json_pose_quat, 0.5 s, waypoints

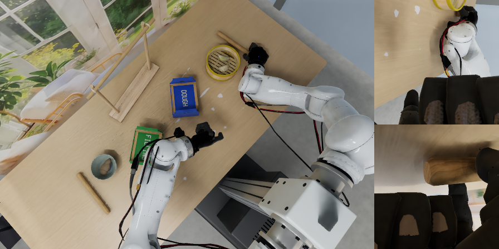R 447 -532 13, 77 -11 -63, 5 99 -11, 20, tips -3 -137 176, 2 -177 180, 3 -140 115, 13 -136 104, 23 -130 90. L 341 -51 178, 34 -32 -88, -48 -87 12, 88, tips -68 99 180, -67 214 180, -9 137 114, 2 136 103, 13 133 91. Camera 287 129 1130, 12 -16 -98, -75 -66 1
{"right": {"position": [0.447, -0.532, 0.013], "rotation": [0.424, -0.001, 0.904, -0.059], "gripper": 0.020, "thumb": [-0.003, -0.137, 0.176], "index": [0.002, -0.177, 0.180], "middle": [0.003, -0.140, 0.115], "ring": [0.013, -0.136, 0.104], "little": [0.023, -0.130, 0.090]}, "left": {"position": [0.341, -0.051, 0.178], "rotation": [0.117, 0.943, -0.230, 0.210], "gripper": 0.088, "thumb": [-0.068, 0.099, 0.180], "index": [-0.067, 0.214, 0.180], "middle": [-0.009, 0.137, 0.114], "ring": [0.002, 0.136, 0.103], "little": [0.013, 0.133, 0.091]}}

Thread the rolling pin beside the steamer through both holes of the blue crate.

{"right": {"position": [0.448, -0.528, 0.047], "rotation": [0.429, -0.010, 0.902, -0.052], "gripper": 0.000}, "left": {"position": [0.316, -0.030, 0.165], "rotation": [0.139, 0.922, -0.271, 0.239], "gripper": 0.074, "thumb": [-0.057, 0.107, 0.184], "index": [-0.056, 0.208, 0.184]}}
